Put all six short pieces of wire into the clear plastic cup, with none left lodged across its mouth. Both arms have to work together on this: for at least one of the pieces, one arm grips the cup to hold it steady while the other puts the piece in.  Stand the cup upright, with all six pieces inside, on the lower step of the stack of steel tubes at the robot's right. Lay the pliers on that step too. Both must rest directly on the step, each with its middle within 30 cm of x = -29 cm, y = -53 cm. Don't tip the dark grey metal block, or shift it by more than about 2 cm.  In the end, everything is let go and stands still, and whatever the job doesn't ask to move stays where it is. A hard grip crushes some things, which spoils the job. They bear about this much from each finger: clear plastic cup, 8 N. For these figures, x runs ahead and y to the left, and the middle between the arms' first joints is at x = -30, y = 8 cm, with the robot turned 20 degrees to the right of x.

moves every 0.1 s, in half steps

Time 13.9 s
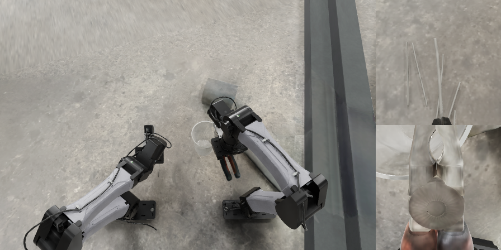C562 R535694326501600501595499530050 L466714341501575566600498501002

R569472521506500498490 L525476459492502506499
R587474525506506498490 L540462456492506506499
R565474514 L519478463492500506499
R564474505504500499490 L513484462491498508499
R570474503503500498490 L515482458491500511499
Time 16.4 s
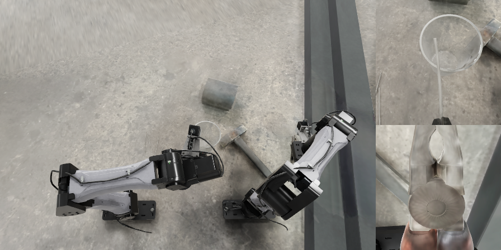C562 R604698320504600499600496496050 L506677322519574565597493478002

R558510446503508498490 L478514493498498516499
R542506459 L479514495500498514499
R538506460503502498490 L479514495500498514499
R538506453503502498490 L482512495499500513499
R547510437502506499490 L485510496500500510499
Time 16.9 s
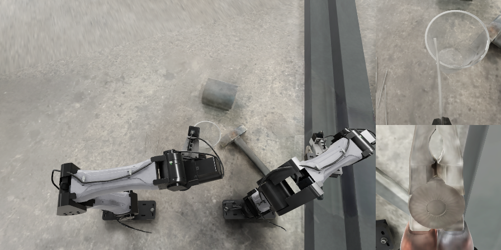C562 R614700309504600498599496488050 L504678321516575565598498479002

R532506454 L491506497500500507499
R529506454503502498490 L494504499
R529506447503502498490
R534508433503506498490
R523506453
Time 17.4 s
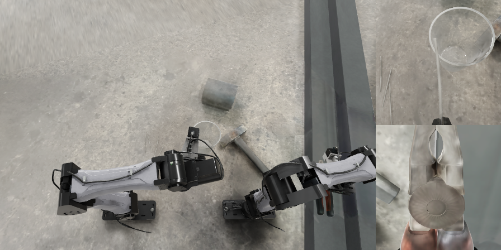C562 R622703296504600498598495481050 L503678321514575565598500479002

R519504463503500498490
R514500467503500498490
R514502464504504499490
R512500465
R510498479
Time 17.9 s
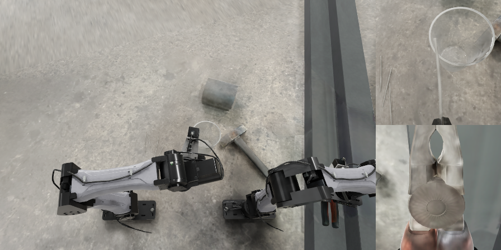C562 R626706288504600497598496478050 L503678321514575565598500479002

R507494486505500497490
R508492490
R507492488505502497490
R507492488
R508492490505502497490
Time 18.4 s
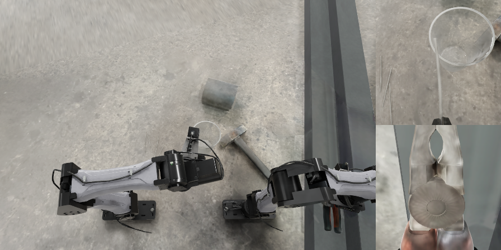C562 R627707285504600497597496478050 L503678321514575565598500479002

R509490489505502497490
R508488494505502497490
R504488499505502497490
R505484504504500495490
R503484505504500495490
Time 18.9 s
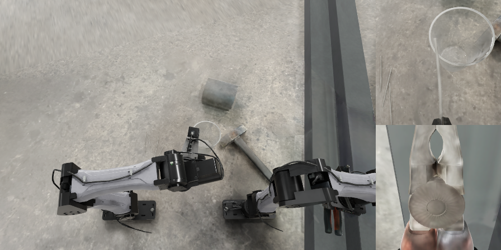C562 R627707283503600497597496477050 L503679321514575565598500479002

R503484505504500495490
R503484505505500497490
R502484503505500497490
R502484503504500495490
R501486504
R498488504
R497488502
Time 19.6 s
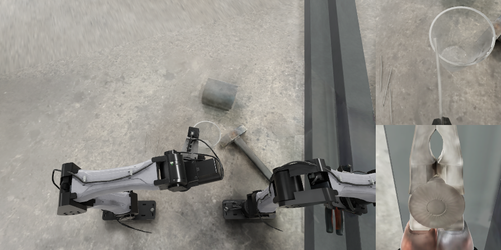C562 R628707283504600498597495477050 L503679321514575565598500479002

R497490502
R496494501
R496498501
hold
hold
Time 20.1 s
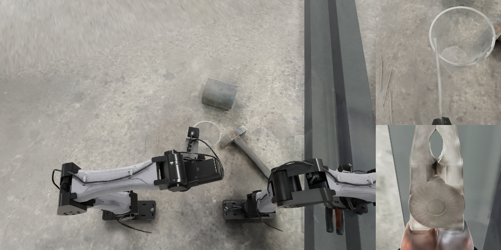C562 R628705284505600499597494477050 L503679321514575565598500479002

hold
hold
R504514499 L501496509489498502499
R510526500 L502492518479498505499
R510538500 L508488526465498505499
R507548500 L514484524455502504499
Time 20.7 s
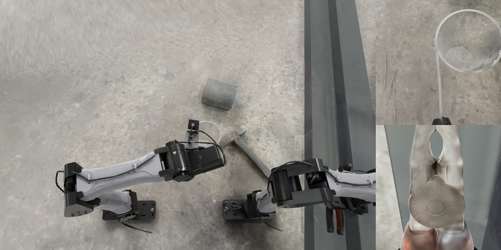C562 R629706284506600499597493477050 L503678326509580559599501484002

R503556501 L520492518446506505499
R502556499 L522502514442508508499
R504550499 L531516513440508507499
R506548498 L535524512438508505499
R502546499 L544540511442506503499
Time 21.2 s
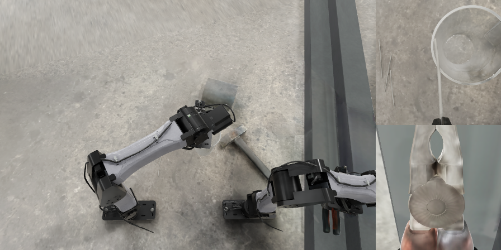C562 R628711284507600499597493477050 L507679336501594533599503488002

R499544498 L550550510446506503499
R497540499 L548548504454504500499
R499534498 L546552503457504498499
R502530499 L541556504456502496499
R502528499 L538560506458500495499
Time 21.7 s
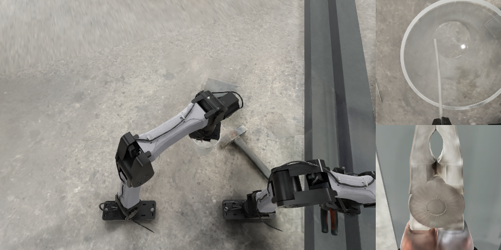C562 R628713284507600499597493477050 L515692342497599510599505488002

R499528498501500504515 L531568506456500496499
R497528499501500504515 L524574500456502496499
R497524499501500504514 L519560497462502494499
R494522499500500507500 L518558495464502493499
R492518498500500507500 L521554498466502492499
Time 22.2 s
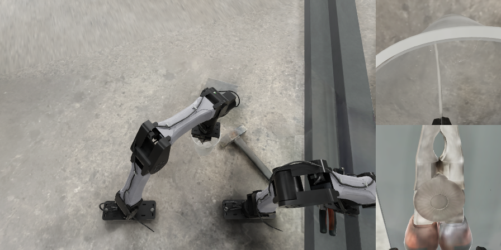C562 R629716284507600499597493477064 L516707345492599489599506488002

R492480498 L522550500467502491499
R491444501 L521542498470500491499
R491440501 L519522492477500491499
R481422503 L519504489483500490499
R460414508 L518494488488500489499
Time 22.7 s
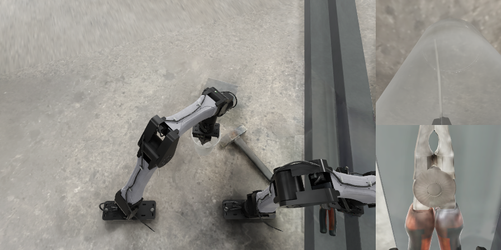C562 R629710283506600499597494477064 L517715346492598480599505487002

R458416509 L514492488489500491499
R447410511 L514494488489498491514
R435414515 L514494488490498492508
R426410519 L509494489491498494505
R439428517 L506498491491500497500
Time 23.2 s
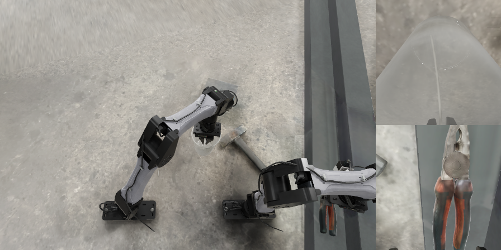C562 R622696285507600499597493477064 L519714346496597478599501487009

R455452511 L499500491493500500500
R468474507499504506500 L497502495
R477480506 L491474497510498500500
R485480506 L488448501522496500500
R486480505 L483420504535494498500
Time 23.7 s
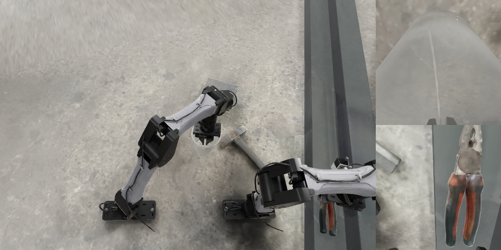C562 R619694285505600499597495477064 L519713345497597475599500487009

R488482503 L477394508545492496500
R491486501 L478398510545492496500
R496492501 L457418512544490497500
L435442515539488500500
L423452521540488502500
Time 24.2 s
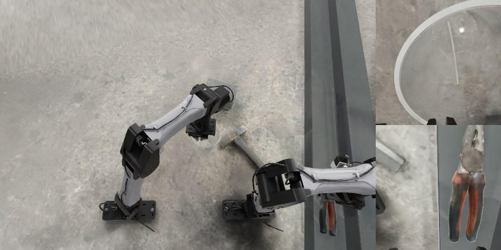C562 R617691286505600499597495476064 L511698343499600493600500490009

L423464528544488497510
L418480532548488496510
L414496527550488495506
L449494532544492494500
L458500534548494492500
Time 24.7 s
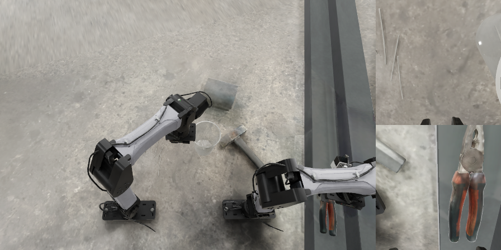C562 R617691286505600499597495476064 L494698341498600508600503497018

L454510531550494492500
L435524522554494495500
L455504530549494494500
L461502536550494492500
L460510537553494493500
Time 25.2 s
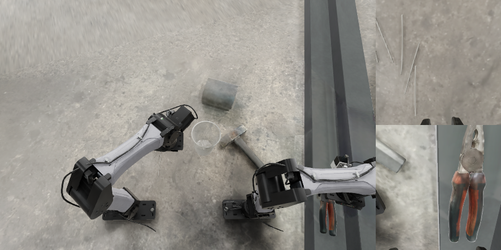C562 R617691286505600499597495476064 L483705338498597523600502500018

L439524524555492496500
L457506529550492495500
L461500536552492494500
L457506536554492495500
L439518524555490496500
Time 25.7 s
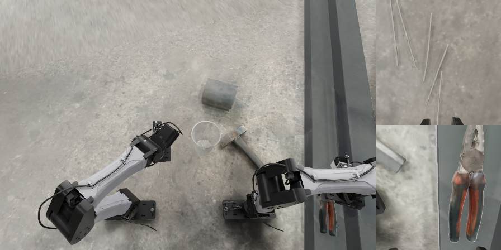C562 R617691286505600499597495476064 L472713335497593536600503502018

L457502529548492496500
L465494538548492496500
L471494539548492496500
L463500530547492497500
L467494530544492497500
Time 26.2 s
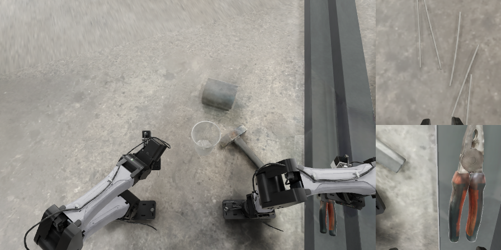C562 R617691286505600499597495476064 L461720332496586551600502505018

L479484536538494496500
L485482535535494498500
L485482532533494499500
L484484530532494498500
L483484528532492498500
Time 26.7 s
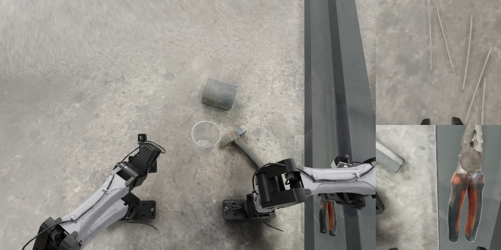C562 R617691286505600499597495476064 L458722332495582557600502506019

L484484530532492498500
L486484529532494498500
L486482529530492499500
L491478530528492498500
L497476531527494496500
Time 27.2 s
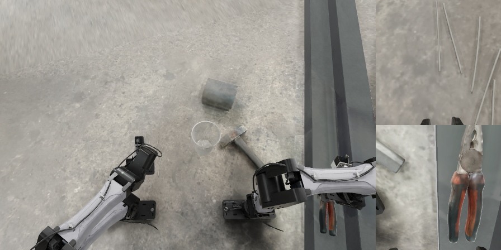C562 R617691286505600499597495476064 L456723332495580560600502506019

L498476533527494496500
L497476531525494498500
L499476530524494496500
L499476530524494496500
L500476529522494497500
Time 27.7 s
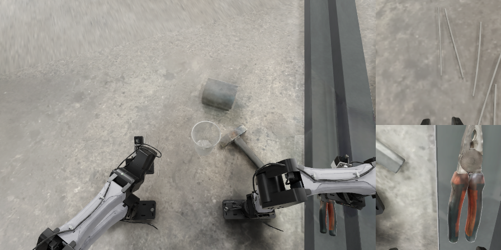C562 R617691286505600499597495476064 L455722333494577563600501507019

L501480523518494498500
L503484519512496497500
L505490511508498497500
L503496505
hold
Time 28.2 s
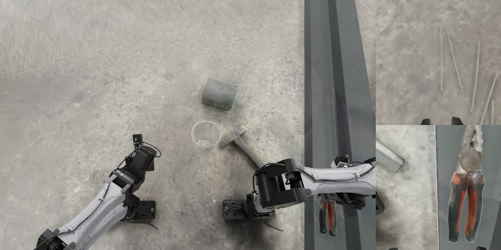C562 R617691286505600499597495476064 L455720336493572569600500510019

hold
hold
hold
L500514517
L499528537
L498538550
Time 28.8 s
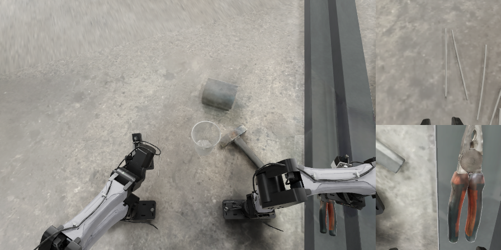C562 R617691286505600499597495476064 L453723338490573567599502513019

L508536558499508496500
L517522561504512492500
L522512560509514492500
L523512545509514492500
L522516529509512492500
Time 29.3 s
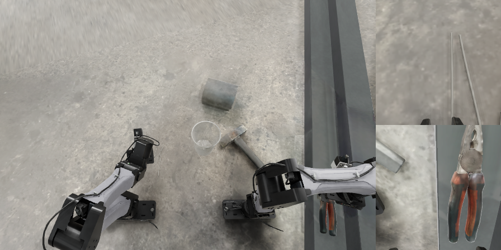C562 R617691286505600499597495476064 L452730346489575565599503513019

L518520516505510494500
L515522512504508495500
L514522510504508495500
L514522510504508495500
L513522508503506493500
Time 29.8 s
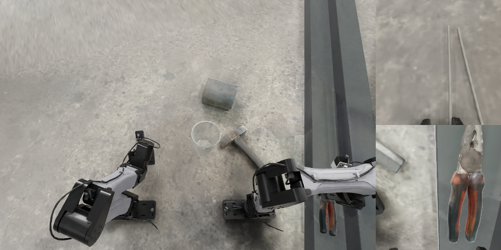C562 R617691286505600499597495476064 L453735347491573567599502512019

L514520510503506493500
L511520502499506496500
L508520494495506496500
L505520487492506498488
L505520487490506500488
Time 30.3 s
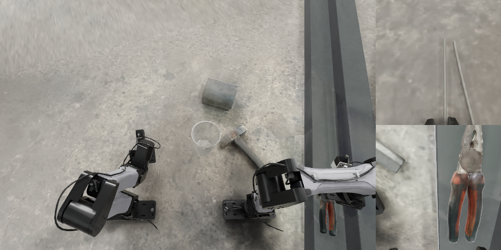C562 R617691286505600499597495476064 L453735350491570571599500512012

L505520487489506498494
L505520487489506498500
L504520485489506498500
L504520485490506500500
L504520485488506501496
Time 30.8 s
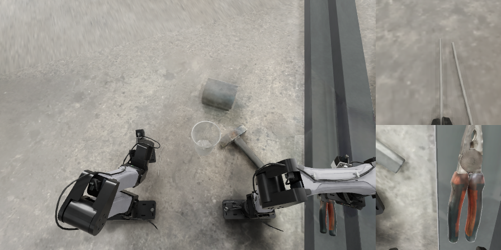C562 R617691286505600499597495476064 L453735350492570571599499511003

L503520483488506501500
L502520482488504501500
L502520482488504501500
L502520482488504501500
L502520482488504501499
L502520482488504501499
L501498487488504501499
L501474494488504501499
L501442504490504500499
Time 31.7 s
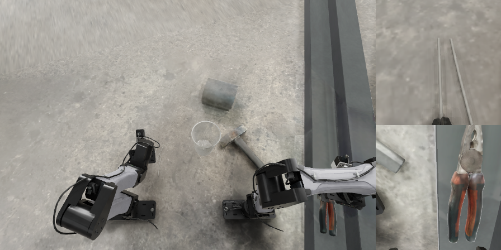C562 R617691286505600499597495476064 L454735349493571570599500510002

L500414517493502500499
L500428517
L499460506
L496490493493502504499
L496490498
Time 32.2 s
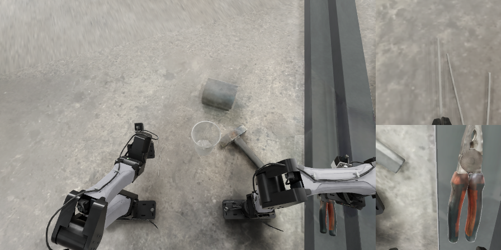C562 R617691286505600499597495476064 L454727350494574566600500509002

L497482507
L500478510
L502476513507500500499
L502476513507500500499
L502484511
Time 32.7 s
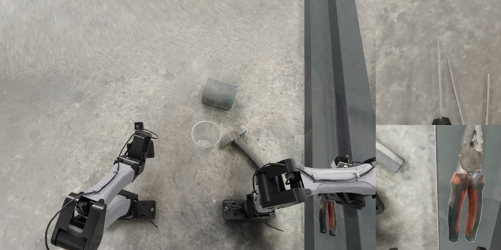C562 R617691286505600499597495476064 L454725351494574567600500509002

L501492504
hold
hold
L522476490492502498499
L544452480482506498499
L568426468472508497499
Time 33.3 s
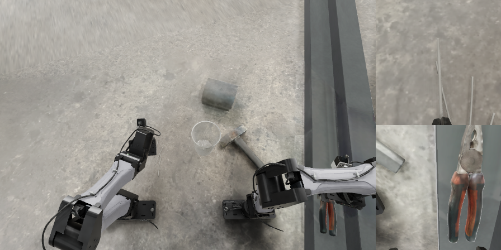C562 R617691286505600499597495476064 L459717352498575566600499504002

L574424450458508499499
L568438430447506504499
L562452420441504509499
L559458412436504512499
L559454412436504512499
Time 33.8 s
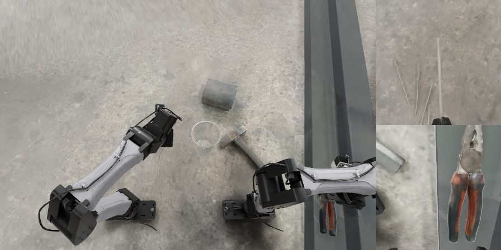C562 R617691286505600499597495476064 L477697347506585552600496494002

L564454416437506514499
L569456420440506514499
L568476432446506517499
L561494444454506517499
L556504455458504516499
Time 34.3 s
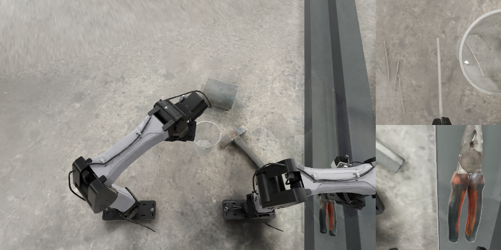C562 R617691286505600499597495476064 L497682341508596527599496485002

L559518470465504516499
L566526484471504515499
L569536492474504515499
L561556497471504515499
L553572500468504514499
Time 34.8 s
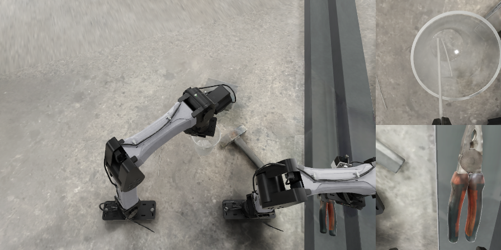C562 R617691286505600499597495476064 L513685343506599516598497480002

L540582499465504516499
L526594499462502516499
L511600498460502515499
L497598495460502515499
L493598497461500514499
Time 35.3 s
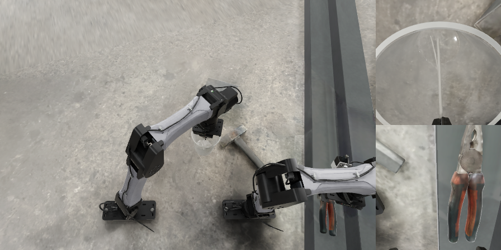C562 R617691286505600499597495476064 L519700346500600498598499479002

L496596498460502513499
L498586494465502512499
L497574492468502510499
L492550484475502510499
L492532481481500508499
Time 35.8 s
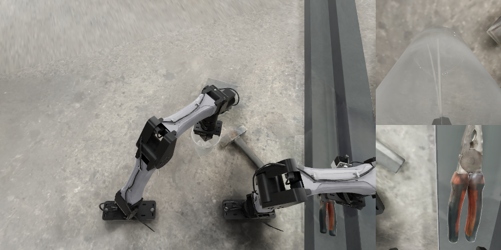C562 R617691286505600499597495476064 L519711348498599485598499479002

L489522481486500507514
L489522481486500507508
L488522482486500507505
L488522482487500509500
L486522483487498509500
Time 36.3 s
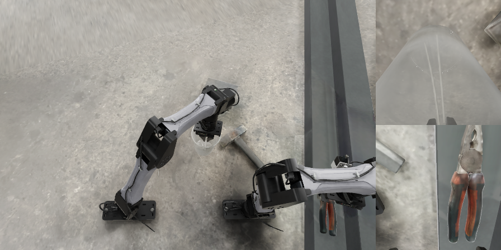C562 R617691286505600499597495476064 L520711348498599484598498478009

L486520483490498510500
L488510486493498507500
L490506490495500506500
L492504491496500505500
L488472496508496502500
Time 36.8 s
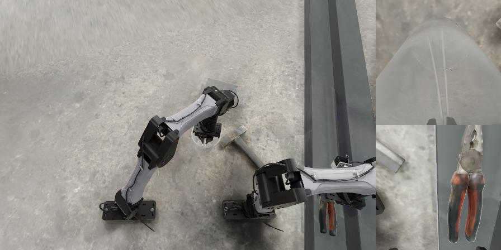C562 R617691286505600499597495476064 L518713346495598479598500478009

L482438502521494495500
L469394504536492493500
L461350510551490487500
L443370502551488487510
L424414488542488494510
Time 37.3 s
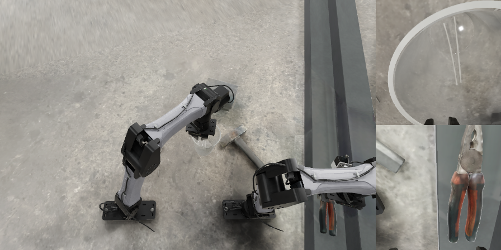C562 R617691286505600499597495476064 L510698343499600493598499482016

L420462482532488498506
L437494489535488495500
L446508495542488491500
L451512499547488487500
L477500516543492485500
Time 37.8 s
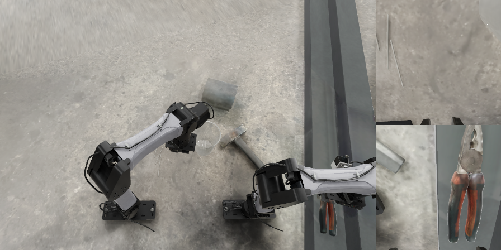C562 R617691286505600499597495476064 L493702331495600500599505487019

L484502518546492483500
L485512513549492484500
L470524499550492485500
L488504511545492484500
L490504517546490483500
